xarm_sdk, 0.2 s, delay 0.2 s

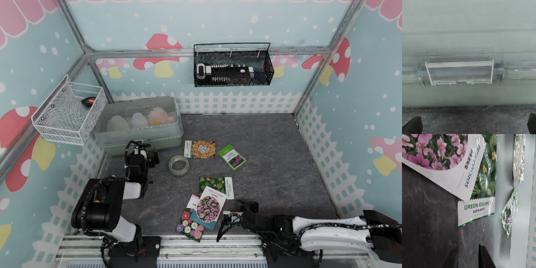R 150 -125 57, 71 34 -61, 65 1 76, 18. L 392 320 103, 94 16 -31, 16 -99 -2, 96. Camera -119 43 881, 63 0 -78, 0 -100 0
right.set_servo_cartesian([149.6, -125.3, 56.6, 128.7, -12.3, 105.9])
right.set_gripper_position(164)
left.set_servo_cartesian([391.8, 320.3, 103.0, -177.2, -71.6, 6.8])
left.set_gripper_position(850)

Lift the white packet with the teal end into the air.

right.set_servo_cartesian([106.9, -77.2, 51.0, 126.1, 0.1, 122.5])
right.set_gripper_position(158)
